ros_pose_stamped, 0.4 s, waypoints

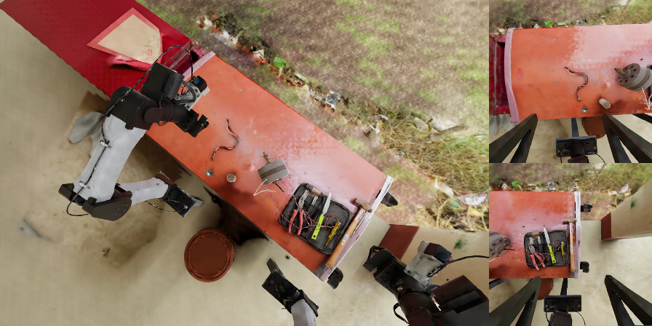R 269 -354 312, 47 -1 -88, 0 -100 1, 92. L 268 329 288, 47 -3 -88, -5 -100 1, 92. Camera 124 16 894, 19 15 -97, 63 -78 0
right_pose: {position: {x: 0.2691, y: -0.3540, z: 0.3122}, orientation: {x: 0.970, y: 0.002, z: 0.243, w: 0.004}}
right_gripper: {position: 0.0922}
left_pose: {position: {x: 0.2676, y: 0.3290, z: 0.2879}, orientation: {x: 0.970, y: -0.025, z: 0.242, w: 0.012}}
left_gripper: {position: 0.0922}

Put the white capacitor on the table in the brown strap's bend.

left_pose: {position: {x: 0.2505, y: 0.2896, z: 0.2519}, orientation: {x: 0.966, y: -0.027, z: 0.255, w: 0.030}}
left_gripper: {position: 0.0853}
